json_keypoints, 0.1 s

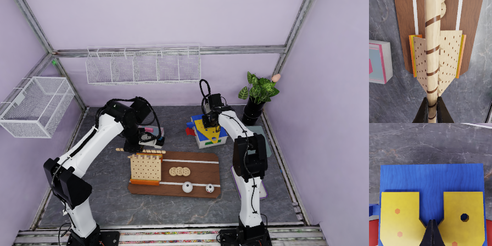R 530 -201 93, 49 11 -86, 21 -98 -1, 0. L 303 120 201, 5 -6 -100, -99 8 -6, 11. Camera -118 -63 881, 64 -1 -77, -2 -100 -1
{"right": {"points": [470.7, -214.4, 196.3, 527.7, -191.5, 92.8, 531.8, -211.1, 92.6]}, "left": {"points": [296.8, 127.2, 320.5, 287.8, 121.3, 200.0, 318.6, 118.8, 201.8]}}

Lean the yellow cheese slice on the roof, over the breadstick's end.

{"right": {"points": [470.1, -214.7, 192.4, 525.5, -192.4, 87.8, 529.6, -212.0, 87.7]}, "left": {"points": [298.5, 122.6, 307.0, 289.7, 115.3, 187.2, 309.6, 113.5, 187.5]}}
